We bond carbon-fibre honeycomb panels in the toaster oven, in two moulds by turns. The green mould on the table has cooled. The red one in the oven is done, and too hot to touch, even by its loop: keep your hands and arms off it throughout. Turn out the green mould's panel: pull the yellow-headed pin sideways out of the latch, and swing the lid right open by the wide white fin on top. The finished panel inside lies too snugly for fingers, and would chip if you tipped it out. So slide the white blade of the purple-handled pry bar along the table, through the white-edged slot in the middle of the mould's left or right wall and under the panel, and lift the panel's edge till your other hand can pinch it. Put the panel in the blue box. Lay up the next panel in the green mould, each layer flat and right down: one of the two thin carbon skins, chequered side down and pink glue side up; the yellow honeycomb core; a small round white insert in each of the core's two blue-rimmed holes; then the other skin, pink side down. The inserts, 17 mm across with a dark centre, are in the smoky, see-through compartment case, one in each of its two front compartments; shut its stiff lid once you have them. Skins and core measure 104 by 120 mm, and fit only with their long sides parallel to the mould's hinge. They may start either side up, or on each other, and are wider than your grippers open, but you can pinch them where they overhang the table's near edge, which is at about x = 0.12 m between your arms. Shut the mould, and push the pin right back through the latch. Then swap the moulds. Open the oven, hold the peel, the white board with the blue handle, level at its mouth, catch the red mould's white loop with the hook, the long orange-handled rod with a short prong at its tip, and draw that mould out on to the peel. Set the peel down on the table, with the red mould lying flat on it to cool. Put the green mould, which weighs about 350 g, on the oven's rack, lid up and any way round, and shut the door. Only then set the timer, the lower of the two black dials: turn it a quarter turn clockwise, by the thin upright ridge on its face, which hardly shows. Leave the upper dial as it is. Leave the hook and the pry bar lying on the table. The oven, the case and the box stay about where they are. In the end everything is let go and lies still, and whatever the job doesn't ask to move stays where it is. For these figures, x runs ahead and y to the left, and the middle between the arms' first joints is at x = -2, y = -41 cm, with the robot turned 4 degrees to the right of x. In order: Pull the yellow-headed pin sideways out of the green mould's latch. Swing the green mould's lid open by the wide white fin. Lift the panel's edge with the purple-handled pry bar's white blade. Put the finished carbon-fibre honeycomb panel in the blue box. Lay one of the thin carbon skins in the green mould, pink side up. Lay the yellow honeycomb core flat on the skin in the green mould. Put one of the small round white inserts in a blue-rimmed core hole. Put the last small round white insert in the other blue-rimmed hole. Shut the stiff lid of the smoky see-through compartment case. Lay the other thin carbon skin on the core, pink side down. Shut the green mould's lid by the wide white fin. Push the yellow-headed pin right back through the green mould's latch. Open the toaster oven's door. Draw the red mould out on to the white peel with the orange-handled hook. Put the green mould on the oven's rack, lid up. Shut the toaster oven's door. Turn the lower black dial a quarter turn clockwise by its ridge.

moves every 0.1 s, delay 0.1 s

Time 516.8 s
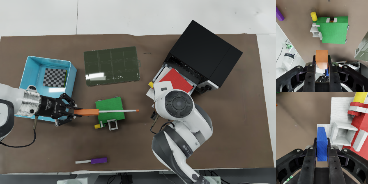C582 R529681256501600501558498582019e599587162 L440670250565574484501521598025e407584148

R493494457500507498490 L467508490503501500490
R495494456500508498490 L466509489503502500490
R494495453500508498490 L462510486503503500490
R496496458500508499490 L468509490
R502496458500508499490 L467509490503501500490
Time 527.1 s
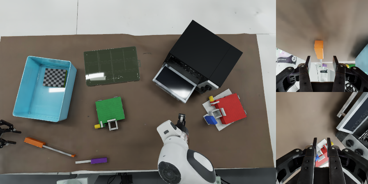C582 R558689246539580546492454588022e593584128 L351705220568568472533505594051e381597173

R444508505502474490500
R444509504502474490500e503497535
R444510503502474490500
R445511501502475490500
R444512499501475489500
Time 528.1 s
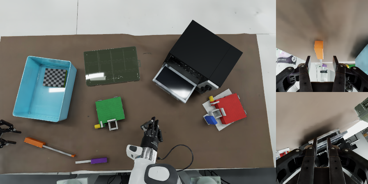C582 R523692244524561576427460556022e592585147 L351705220568568472533505594051e381597173

R443518491501475489500
R442520490500475488500
R443521489500474487500
R443521488500474486500
R444522488500474485500
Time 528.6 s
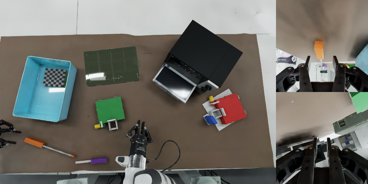C582 R507695241510554584410468531022e592587160 L351705220568568472533505594051e381597173

R445523488500474484500
R447524488500475484500
R460522492499481488500
R464522492499484489500
R468520493500485490500
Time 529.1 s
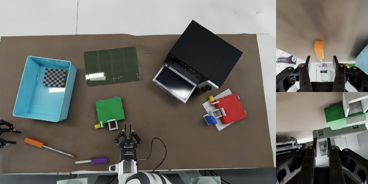C582 R491699236495550586402482504022e588592171 L351705220568568472533505594051e381597173

R469519493500485490500
R471519492500486491500
R479517494500490493500
R481517495499491494500
R483516496499492494500
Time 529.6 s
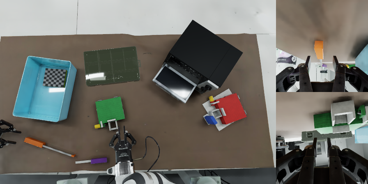C582 R483701234487549586401490491022e586595175 L351705220568568472533505594051e381597173

R483516496499492494500
R482516495499492494500
R482517494499492494500
R482517494499492494500
R484517495499493495500
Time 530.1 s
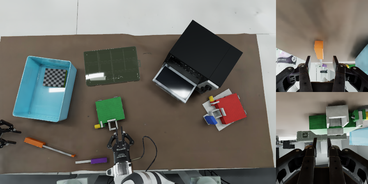C582 R480702233484548586401494485022e585596176 L351705220568568472533505594051e381597173

R487516496499494496500
R490515498499495496500
R492514498499496496500
R492514498499496496500
R492513498498496497500
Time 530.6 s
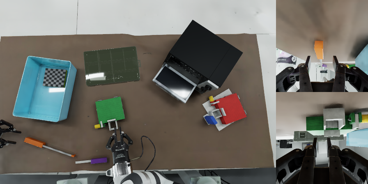C582 R478702233482548586402496481022e584597178 L351705220568568472533505594051e381597173

R492513498498497498500
R494510498498498499500
R496506499
R498502499
hold
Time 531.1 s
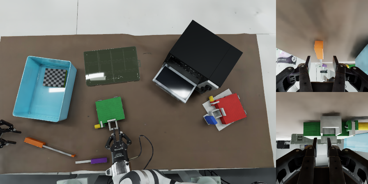C582 R476706232481550585402498479022e582599179 L351705220568568472533505594051e381597173

R501497500
R502497500
R502497500
R502497500
R502497500
R502497500
R502497500
R502497500
R502500503
R501503505
R500508509
R499512512
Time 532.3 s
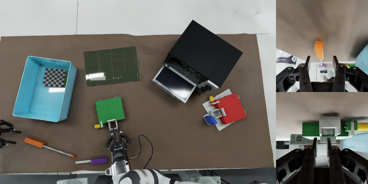C582 R476706233481550585402498479022e582599180 L351705220568568472533505594051e381597173

R498517513
R495520512
R493520507
R492521506
R491520505
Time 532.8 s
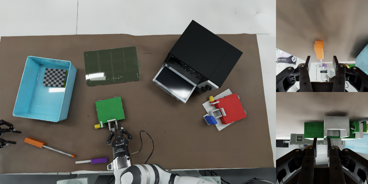C582 R477708237481548585402499478022e582601182 L351705220568568472533505594051e381597173

R491520505
R492518504
R492518504
R492518504
R493518505
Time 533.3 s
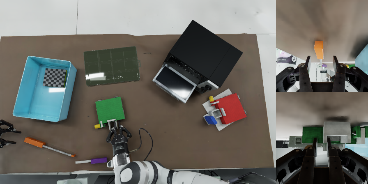C582 R476711240480549585403499478022e581603184 L351705220568568472533505594051e381597173

R493517504
R493515502
R494513500
R494512500
R495512500
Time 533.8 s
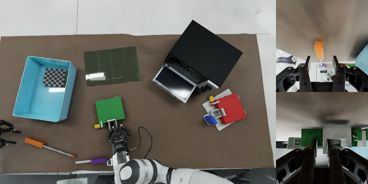C582 R476713240480549585403499478022e580605186 L351705220568568472533505594051e381597173

R496511500
R497509501
R499505501
R500503500
R501503499
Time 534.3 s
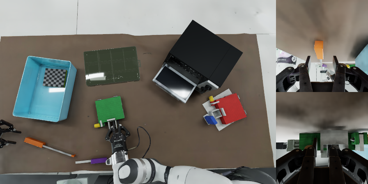C582 R474715241480549585402498479022e579606187 L351705220568568472533505594051e381597173

R501503499
R501503499
R501503499
R501503499
R501503499
R501503499
R501503499
R501503499
R501503499499500499478
R501503499499500499478
R501503499499500499479
R502503499499500499494
